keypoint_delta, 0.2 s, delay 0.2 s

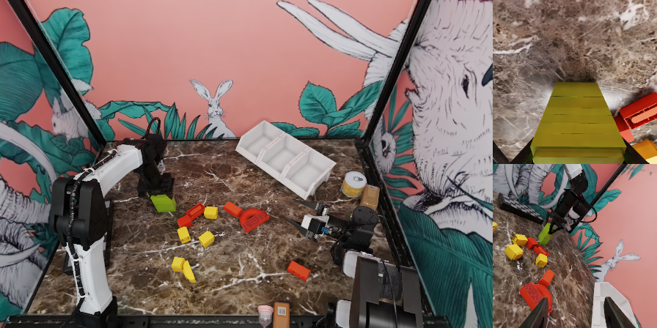R 110 683 408, -89 0 45, 35 -63 69, 53. L -317 796 538, 1 100 1, 100 -1 7, 63. Camera 882, -2 76 65, 100 3 0

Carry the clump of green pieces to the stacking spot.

R500500500498503497501497503 L500501500466500497534500503
